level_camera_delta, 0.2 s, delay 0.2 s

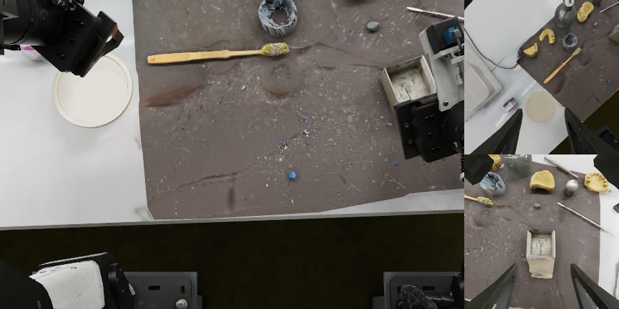R 185 774 243, -18 81 56, 95 0 31, 81. L -202 661 306, 29 90 33, 75 0 -66, 63. Camera 836, -7 97 23, 100 7 0

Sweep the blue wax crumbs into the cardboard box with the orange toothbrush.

R497494509506500502499 L539554512502543495486
